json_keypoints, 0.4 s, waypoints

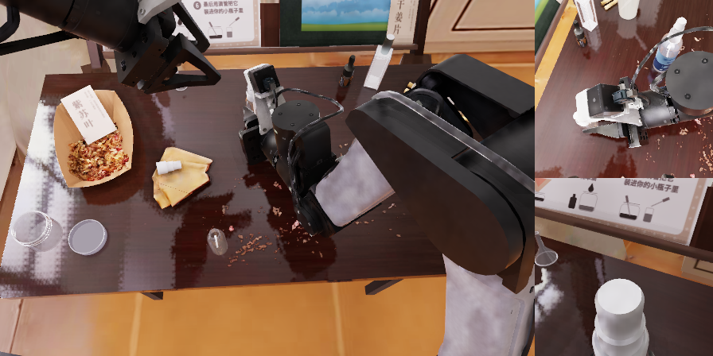R 417 2 35, 86 38 -34, 41 -91 2, 24. L 347 56 230, 17 -68 -71, -97 -26 2, 48. Camera 49 -2 551, 42 -2 -91, -3 -100 2
{"right": {"points": [314.6, -43.7, 75.9, 408.3, 22.4, 34.1, 426.6, -17.8, 34.9]}, "left": {"points": [326.3, 138.1, 315.5, 313.7, 47.4, 230.9, 379.4, 64.8, 229.8]}}

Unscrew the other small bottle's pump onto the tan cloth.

{"right": {"points": [300.2, -76.8, 167.9, 335.6, 17.0, 100.1, 364.7, 0.7, 100.9]}, "left": {"points": [326.3, 146.7, 316.0, 302.1, 50.3, 240.6, 369.5, 60.0, 237.4]}}
